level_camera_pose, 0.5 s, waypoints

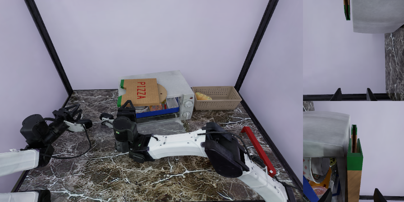R -99 466 493, 1 -1 100, 0 -100 -1, 51. L -325 483 505, 39 0 92, 0 100 0, 32. Camera 684, -1 66 75, 100 2 0
R475617373501499600500400499051 L419621376539500592500600500032

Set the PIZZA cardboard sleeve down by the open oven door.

R476616381504499600500400499052
